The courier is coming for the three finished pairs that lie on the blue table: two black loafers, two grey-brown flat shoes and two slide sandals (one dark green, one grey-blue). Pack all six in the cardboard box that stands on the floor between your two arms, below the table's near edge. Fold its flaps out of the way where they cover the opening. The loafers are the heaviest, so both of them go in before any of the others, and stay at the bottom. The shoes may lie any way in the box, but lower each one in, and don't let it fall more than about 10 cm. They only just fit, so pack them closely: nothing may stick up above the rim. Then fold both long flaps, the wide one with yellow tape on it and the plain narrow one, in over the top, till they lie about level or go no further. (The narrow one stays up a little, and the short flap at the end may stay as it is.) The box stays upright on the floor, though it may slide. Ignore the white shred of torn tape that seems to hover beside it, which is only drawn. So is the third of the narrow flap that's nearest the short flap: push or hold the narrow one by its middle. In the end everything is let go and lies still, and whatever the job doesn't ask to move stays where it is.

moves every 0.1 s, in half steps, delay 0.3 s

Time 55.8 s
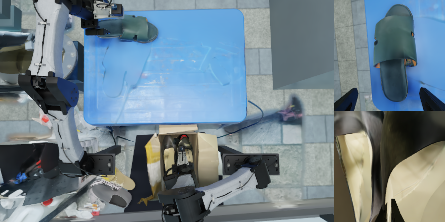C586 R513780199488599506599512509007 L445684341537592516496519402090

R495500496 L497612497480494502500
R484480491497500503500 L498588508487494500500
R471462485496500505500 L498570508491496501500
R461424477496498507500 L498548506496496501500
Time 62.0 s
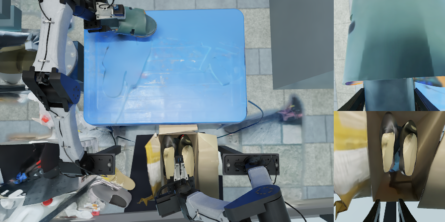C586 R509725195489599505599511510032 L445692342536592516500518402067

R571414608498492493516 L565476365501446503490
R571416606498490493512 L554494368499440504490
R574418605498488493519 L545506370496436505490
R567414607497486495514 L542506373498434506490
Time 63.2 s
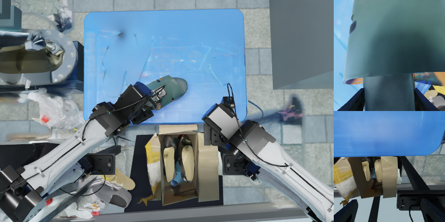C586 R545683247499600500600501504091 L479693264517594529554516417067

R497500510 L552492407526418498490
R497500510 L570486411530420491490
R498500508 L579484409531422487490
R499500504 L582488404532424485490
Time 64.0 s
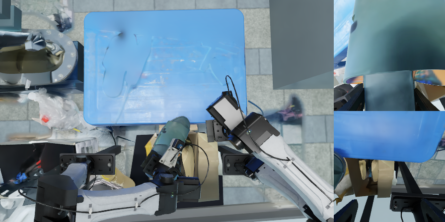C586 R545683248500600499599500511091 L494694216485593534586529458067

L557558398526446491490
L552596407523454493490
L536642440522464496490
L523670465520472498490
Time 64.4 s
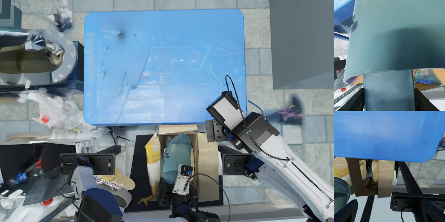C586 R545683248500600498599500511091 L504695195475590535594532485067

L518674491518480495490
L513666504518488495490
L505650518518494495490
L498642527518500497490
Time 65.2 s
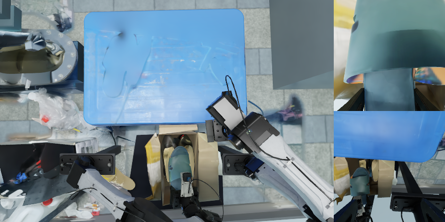C586 R545683248500600498599500511091 L511743183472591530596528504067

L500596554522502490490
L504586556523500488490
L498562554525502495490
L493538550523502499490
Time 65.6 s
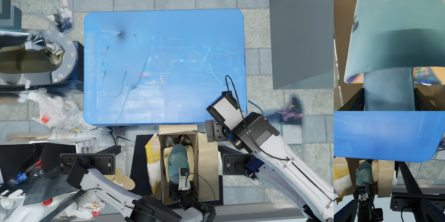C586 R545683248500600498599500511091 L511760183476593529597524504067

L496522545521502498490
L501516542522502496490
L502514540522502496490
L502514540522502496490
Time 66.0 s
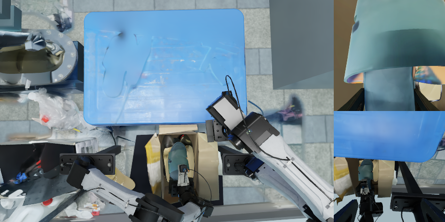C586 R545683248500600498599500511091 L510766185476593530597523505067

L503514537520502496490
L503508530516502497490
L507502519512502495490
L508498509508502496490
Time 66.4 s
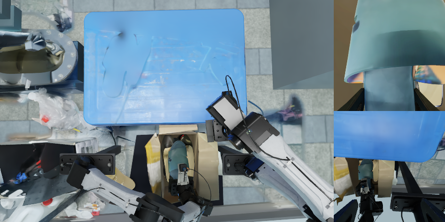C586 R545683248500600498599500511091 L509768188476591534597523506067

L507498504
hold
hold
L496502499
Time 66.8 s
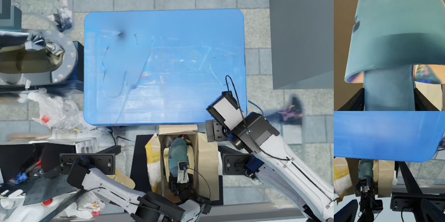C586 R545683248500600498599500511091 L511768190479590539598521506067

L497500497
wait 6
L497500497497500501515
L499500497497500501515
L498500499497500501513
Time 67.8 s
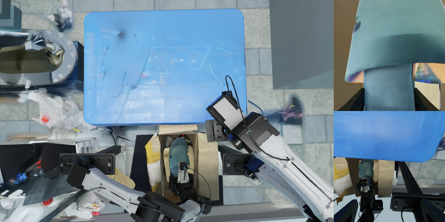C586 R545683248500600498599500511091 L511768191479590539598521506067

hold
hold
hold
hold
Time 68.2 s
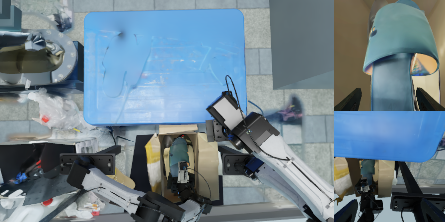C586 R545683248500600498599500511091 L511768191479590539598521506080

hold
L507484490496500499500
L516468482
L524428472494500498500
L538390458491502495500
L553348450488502490500
L558326443488502486500
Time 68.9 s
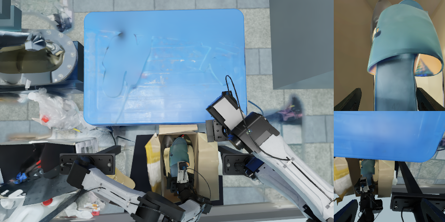C586 R545683248500600498599500511091 L508766191474588540596526507080

L530314465492502491500
L499312489496502499500
L494372498
L501436496
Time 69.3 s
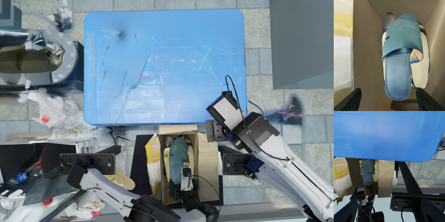C586 R545683248500600498599500511091 L512741187473589538596527506080

L497484497
L490496499
L492496498
L492496498
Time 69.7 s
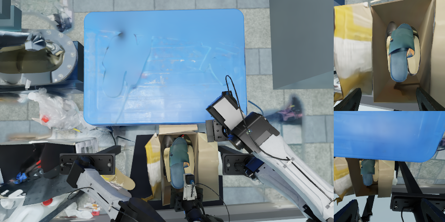C586 R545683248500600498599500511091 L513726186475589537597525506080

L496496499
L498494499
L501494496
L503494499
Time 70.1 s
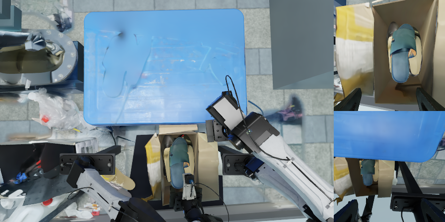C586 R545683248500600498599500511091 L512726187473589537596527506080

L503494497
L503494497
L503494499
L503494497
L503496499
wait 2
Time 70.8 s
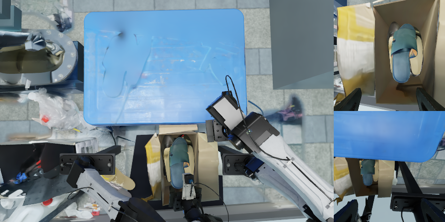C586 R545683248500600498599500511091 L512725186473589537596527505080

hold
R487506467498466499500 L456502526487496489500
R473514433499432497500 L410504552472494481500
R464520409498404499500 L375496572463494478505
R468524400499394497500 L371494583458492479505
R474526402499390497500 L361502582457494482505
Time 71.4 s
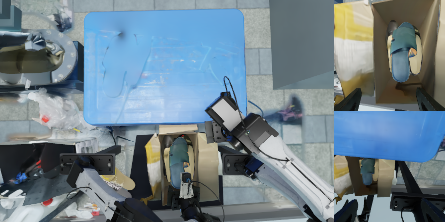C586 R543683246500600498598500518091 L508727188478592533598522504080

R476528404500390500500 L352510577456496486500
R486528405500390500500 L373512559468500494500
R496526405500390500500 L397514541479504502500
R509526404501388498500 L484578505488508498500
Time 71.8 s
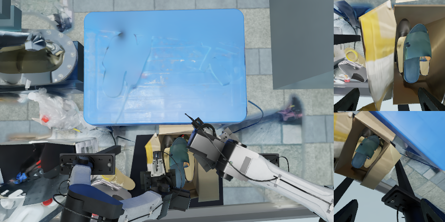C586 R535686228502600498568500573091 L482724204494600508600505509087

R518526403501388498500 L548640486491506495500
R527528406501388498500 L534620484494504505500
R534528410503388499500 L501564490497502510500
R543530417504390499500 L535504496
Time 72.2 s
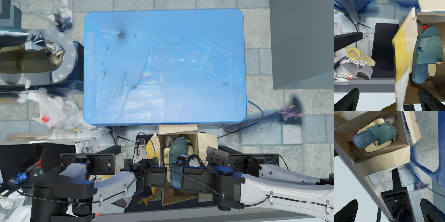C586 R534689210503600499514500599091 L478734208502600500600498508087

R545534422506390502500 L567486500499500497500
R553542433511390504500 L583476503
R558548441515390505500 L578474506
R570564457523392507500 L586476506
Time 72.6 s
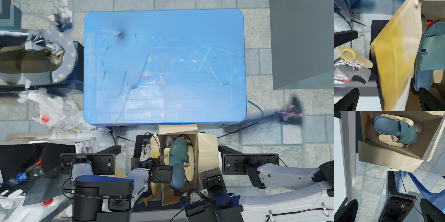C586 R538693194502600501455500589091 L481739207498600498600502507087

R575574469528394511500 L596480509498498493500
R574608492537406516500 L602492509498498493500
R565632508538418525500 L596506509
R541656542540436532500 L579526508499496502500
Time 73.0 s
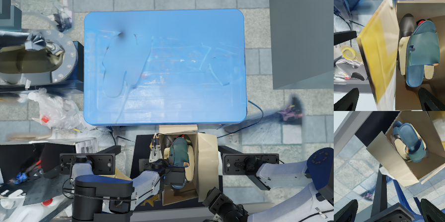C586 R547699183495600505416494554091 L489734207495600499600505505088

R516662570539448537500 L571540508500496506500
R491650575532468539500 L561558505500496506500
R478630569527478540500 L554574502500496506500
R474596549518490537500 L527582500498496508500
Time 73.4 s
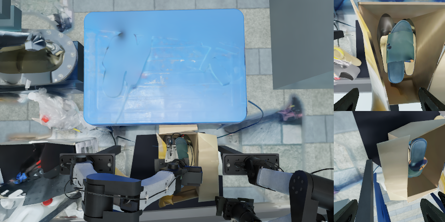C586 R558726179476596512403475504091 L506732208499600499600501505088

R476572536511496533500 L505586497498496508500
R476550516504500528500 L497584495499498504500
R478544497496500526500 L504580495498496499500
R484522499496500520500 L497562497
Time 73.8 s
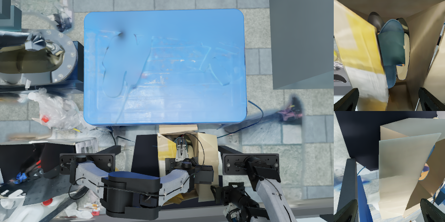C586 R556747185459590517409460492091 L513741208497600499600503505088

R489504509500500513500 L492544498499496504500
R491494514503500509500 L494530498
R494494513502498507500 L494530498
R496494513503498505500 L511480499500496500500
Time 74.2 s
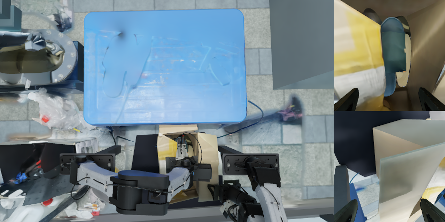C586 R553754183452586515412452494091 L514748207499600498600501505088

R497494516503498505500 L528430498500496494500
R498496512 L530382499499496491500
R499496510 L540344498498496485500
R498498512 L532334498498496485500
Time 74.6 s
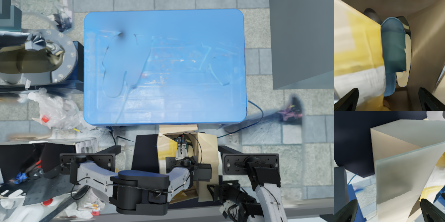C586 R553753182450585514413450494091 L512746207495600498600505505088

R500498508 L511344499499498489500
R501500504 L465362499500498494500
L435370499499498491500
L399388500500498494500
